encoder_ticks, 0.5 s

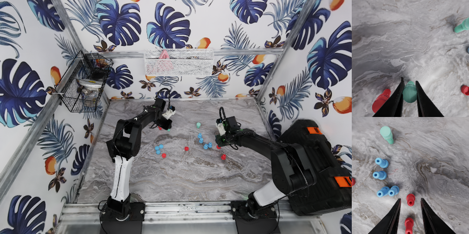R joints 16 90 51 -23 -1 0, 349 -205 70, 44 14 -89, 27 -96 -1, 40. L joints -19 130 100 -38 16 16, 476 97 45, 25 -36 -90, -62 -77 14, 25. Camera -130 45 881, 63 0 -77, -1 -100 -2
2229,3076,2633,1787,2042,2045,40,1833,3522,3182,1612,2231,2225,25

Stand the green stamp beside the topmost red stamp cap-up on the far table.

2234,3085,2618,1789,2050,2054,40,1830,3499,3120,1728,2193,2280,19
